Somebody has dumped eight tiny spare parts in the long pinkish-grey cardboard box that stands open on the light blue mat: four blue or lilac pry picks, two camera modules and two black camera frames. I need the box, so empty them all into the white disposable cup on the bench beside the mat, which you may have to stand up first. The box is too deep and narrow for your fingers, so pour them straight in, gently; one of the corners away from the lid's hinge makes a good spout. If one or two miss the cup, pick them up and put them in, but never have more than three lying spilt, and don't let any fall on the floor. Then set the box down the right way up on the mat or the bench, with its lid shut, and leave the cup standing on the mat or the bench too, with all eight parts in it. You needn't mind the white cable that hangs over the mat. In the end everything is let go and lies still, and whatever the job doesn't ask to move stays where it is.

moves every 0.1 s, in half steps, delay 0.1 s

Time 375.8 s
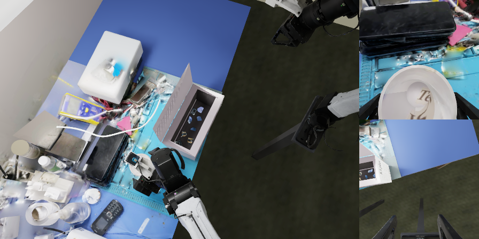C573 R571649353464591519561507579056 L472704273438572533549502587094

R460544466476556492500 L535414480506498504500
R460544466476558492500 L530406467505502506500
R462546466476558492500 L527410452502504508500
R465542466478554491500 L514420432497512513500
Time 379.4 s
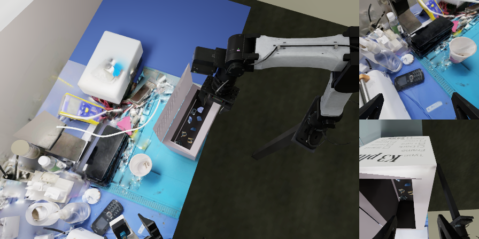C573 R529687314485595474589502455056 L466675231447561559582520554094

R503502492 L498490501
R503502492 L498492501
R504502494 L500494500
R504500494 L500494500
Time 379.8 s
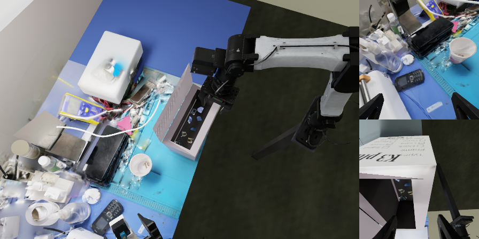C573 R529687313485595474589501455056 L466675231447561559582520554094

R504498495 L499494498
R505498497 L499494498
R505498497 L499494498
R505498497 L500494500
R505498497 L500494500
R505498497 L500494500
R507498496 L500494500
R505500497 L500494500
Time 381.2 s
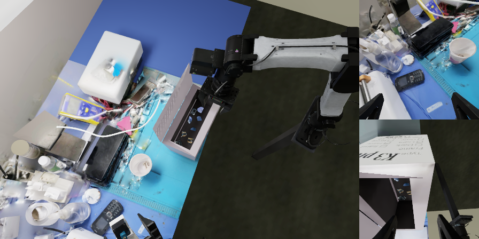C573 R530687313487595473589500455056 L466674231447560559582520553094

L499496498
L499496498
L500496500
L500496500
R502518499500498500500 L500496500
R504534498
R504536498
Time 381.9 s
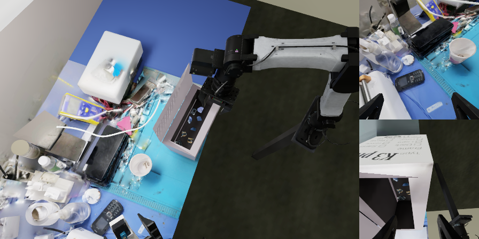C573 R530688313487595473589499455056 L466674231446560559582520553094

R504540498500496500500
R497534499
R497536499
R498530501
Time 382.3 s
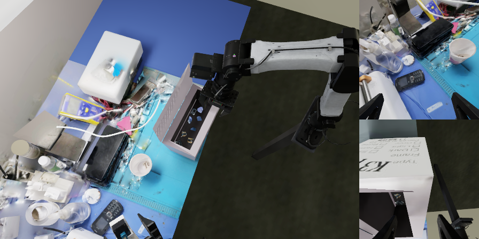C573 R530692313488595473590498455056 L466674231446560559582521553094

R498526501
R498526501
R500528500
R503530501
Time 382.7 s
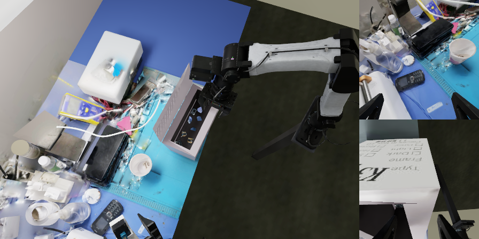C573 R530695313488595473590499455056 L466674231446560559582521554094

R503528501
R502524499
R502518499
R502514499
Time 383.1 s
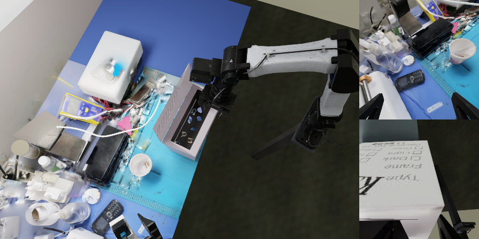C573 R530697312488595473590499455056 L466674231446560559582521554094

R504512500
R504512500
R504512500
R504512500
R504512500
R504512500
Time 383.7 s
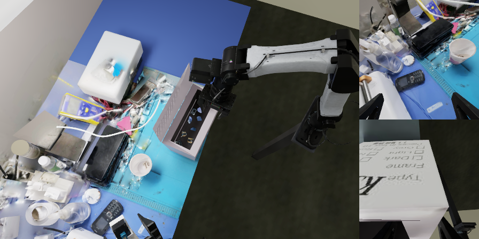C573 R530698312487595473590499456056 L466674231446560559582521554094

R504510500
R503506501
hold
hold
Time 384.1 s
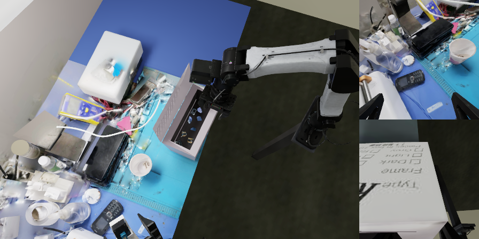C573 R530699312488595473590499456056 L466674231446560559582521554094

hold
hold
R500500500500500500460
R500500500500500500460
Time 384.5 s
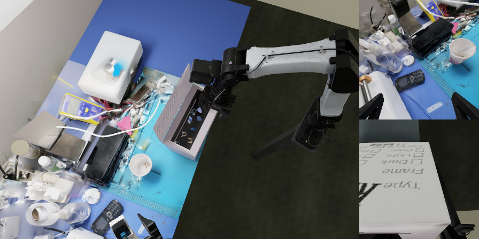C573 R530699312488595473590499457047 L466674231446560559582521554094

R500500500500500500463
R501500502500500500478
R501500502500500500479
R500500500500500500480
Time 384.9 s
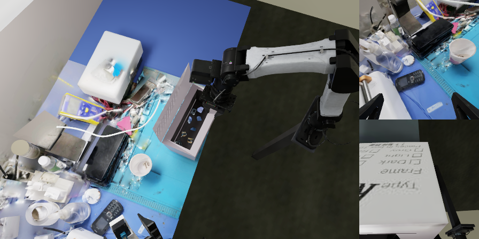C573 R530699312488595473590499457021 L466674231446560559582521554094

R500500500500500500480
R500484500
R501466502500502500490
R501452502
R502438504503500501490
R501430506508494503490
R498428510512488505490
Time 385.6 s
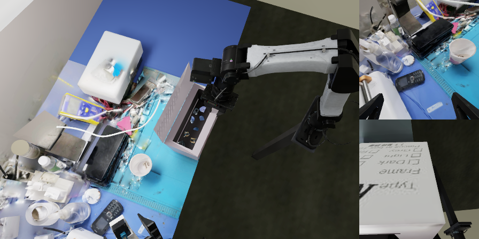C573 R532696312491596473590496457021 L466674231446560559582521554094

R504426512519478506490
R508428512522470504490
R511430512527464504490
R512428514530460505490
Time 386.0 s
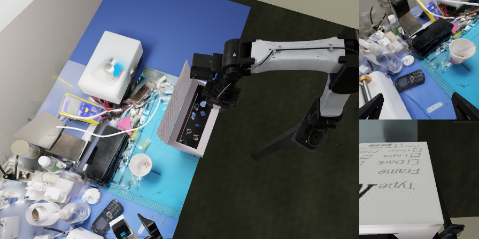C573 R533689314494598480594499466022 L466674231446560559582521554094

R511432517532458506490
R509432518535458507490
R505432518536458509490
R500428518535460511490
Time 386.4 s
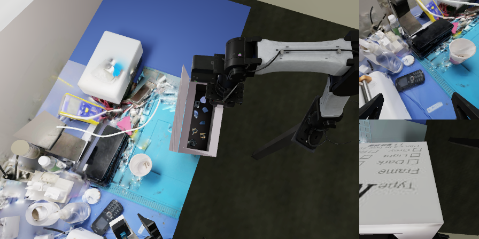C573 R535683315497600492599502486022 L466674231446560559582521553094

R493428517536460513490
R488428515536460518490
R480428515537462519490
R475428513536462522490
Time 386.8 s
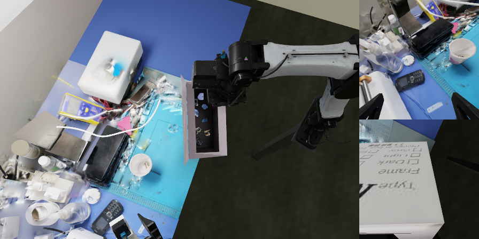C573 R535678315496600505600504508022 L466674231446560559582521554094

R468422512538462526490
R463422512537462528490
R469430514529474526490
R475436517521486523490
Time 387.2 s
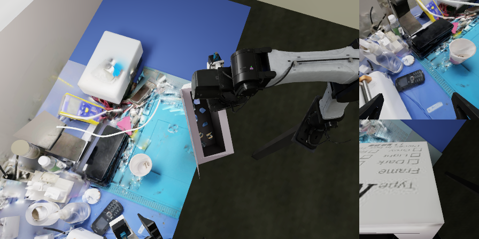C573 R532674314491598517596503529022 L466674231446560559582521554094

R480440517515496524490
R482442518510500524490
R485446514509502522490
R484446513507502523490
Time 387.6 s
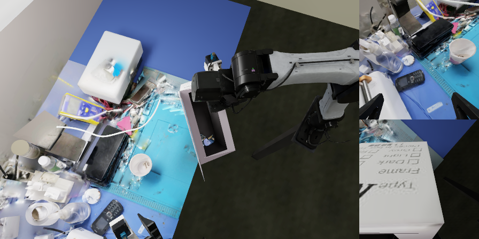C573 R532673315490597520594503534022 L466674231446560559582521554094

R484448513507502523490
R484448513507502523490
R484448513507502523490
R486448512506502521490
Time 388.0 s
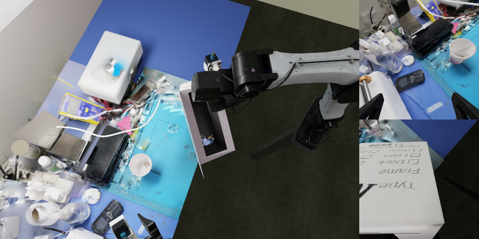C573 R531673315489597520594503534021 L466674231446560559582521554094

R486448512506502521490
R486448512506504521490
R486448512506504521490
R486448512506504521490
R486448512506504521490
R486448512506504521490
R488450511506504520490
R493460508504502516490
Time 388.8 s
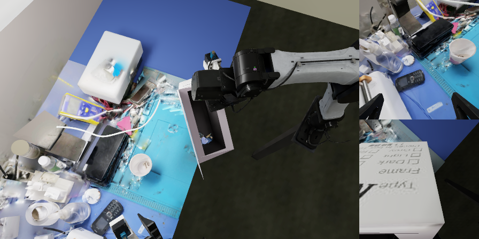C573 R530671315486597522594506534021 L466674231446560559582521554094

R496472505502502513490
R497486504501502506490
R496494502
R496494502
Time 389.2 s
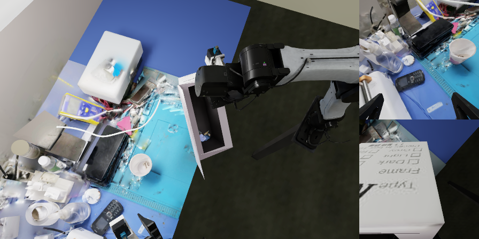C573 R530667316482596523594509534021 L466674231446560559582521554094

R496494502
R496494502
R496494502
R478484496510490511490
R460474491518480518490
R440466484523470527490
R427462481524466533490
R421454482519464537490
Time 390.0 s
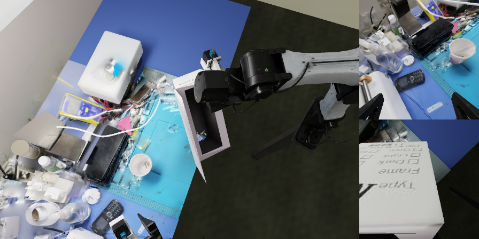C573 R526665314474593528589512543021 L466674231446560559582521554094

R420446485515464542490
R421440482509464545490
R417434479508464546490
R411430471501462546490
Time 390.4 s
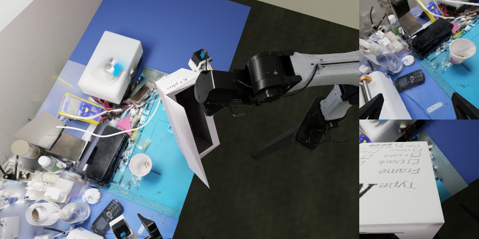C573 R516659312454585527578523558021 L466674231446560559582521554094

R406428465498460548490
R403430460492458549490
R400424455488456551490
R398424455484456551490
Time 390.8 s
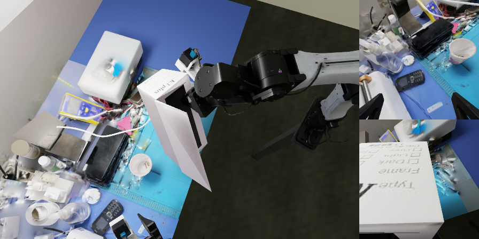C573 R506652308437576518562534571021 L466674231446560559582521554094

R397424456481456550490
R391426455479454551490
R384428449477454552490
R373446450480458553490
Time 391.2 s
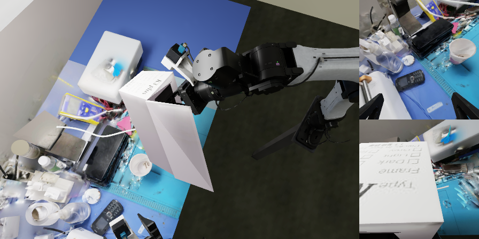C573 R496645305424565502543548577021 L466674231446560559582521554094

R375460454483462554490
R399466462486470548490
R410470470491478548490
R418476477492482547490
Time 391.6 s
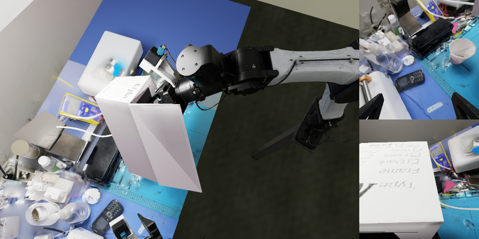C573 R483644301416553489526558578021 L466674231446560559582521554094

R420484480494486546490
R426492484494488541490
R435494486495490539490
R444488486497490538490
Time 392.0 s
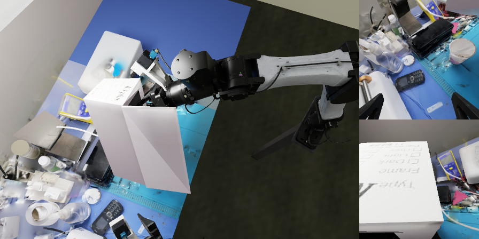C573 R476645300411543486517561578021 L466674231446560559582521554094

R451482487497490538490
R455478487496490536490
R457480486496490536490
R457484486495490534490
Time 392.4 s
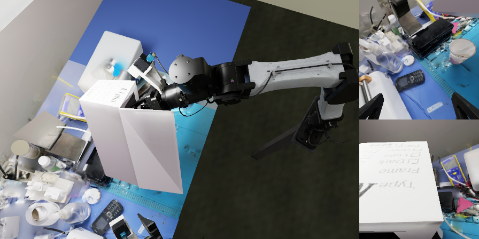C573 R472647300408536486513562578021 L466674231446560559582521554094

R461486486496490531490
R467486488496490527490
R474482489497490524490
R478480489498490521490
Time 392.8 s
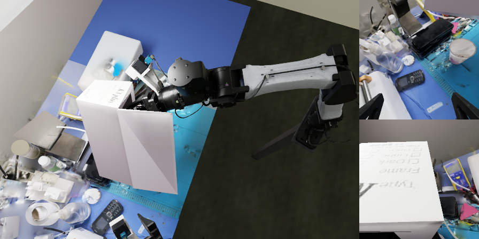C573 R469648299406531486509563577022 L466674231446560559582521554094

R478480489498490521490
R480482488497490520490
R480484488497490520490
R480484488497490520490
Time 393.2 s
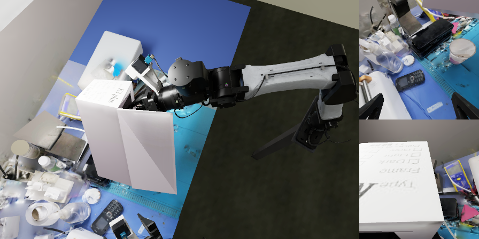C573 R469647299406530486509563578022 L466674231446560559582521554094

R480484488497490520490
R480486488497490517490
R480486488497490517490
R480486488497490517490
R480486488497490517490
R480486488496490518490
R480486488496490518490
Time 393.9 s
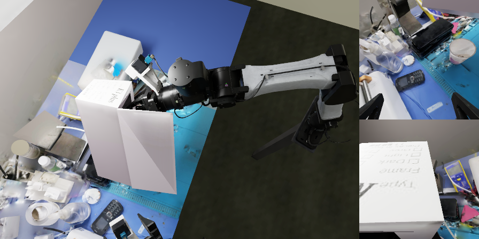C573 R469647299406530486508563578022 L466674231446560559582521554094

R482484491497490517490
R485480492497492517490
R486478494497494517490
R484478495497494517490
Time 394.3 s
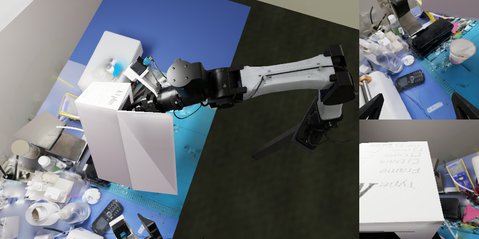C573 R469648298406530484507563577022 L466674231446560559582521554094

R485478497497494517490
R485478497497494517490
R485478497497494517490
R485478497497494517490
R485478497497494517490
R487480496497496517490
R489480497498498514490
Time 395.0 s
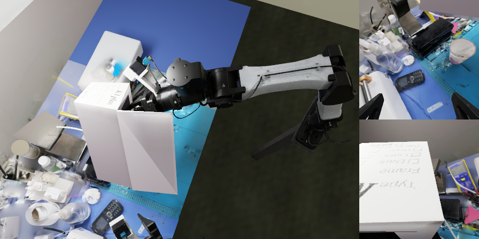C573 R468647298406528482504564577022 L466674231446560559582521554094

R494480496499498512490
R494480496499498512490
R495480498498498510490
R495482498500500509490
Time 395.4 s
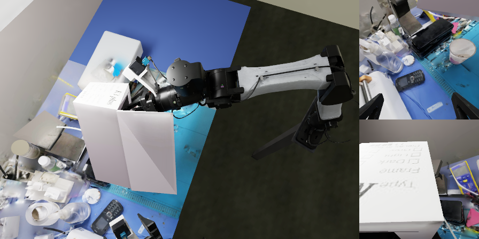C573 R467647298405526481502564577022 L466674231446560559582521554094

R496484500500500509490
R496484500500500509490
R496484500500500509490
R493502499499500512490
R491518500501502515490
R489530501500502518490
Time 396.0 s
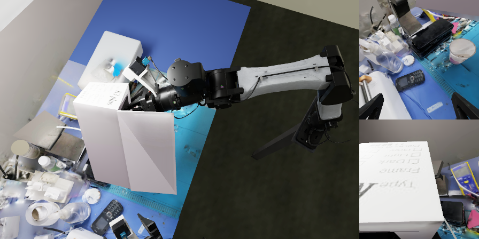C573 R467648298405525481501564577022 L466674231446560559582521554094

R487528500500502522490
R485510501501502529490
R487494500499502534490
R489478501500504536490
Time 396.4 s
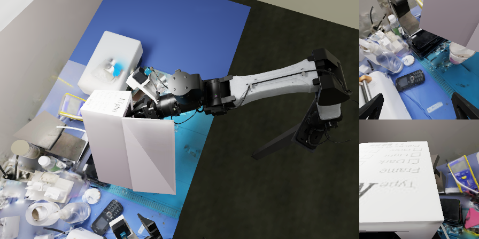C573 R466659298404522481500564577022 L466674231446560559582521554094

R492470502499504537490
R496468500500504536490
R498470501499504534490
R502474499499504530490
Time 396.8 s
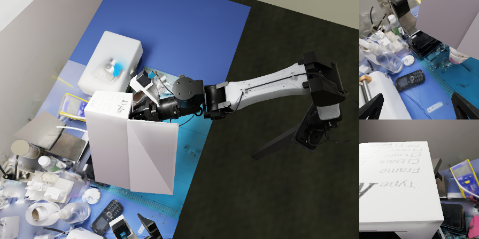C573 R465661298403512481493563577022 L466674231446560559582521554094

R503476501500502527490
R504474500499504525490
R506472499500504522490
R507472501500504522490
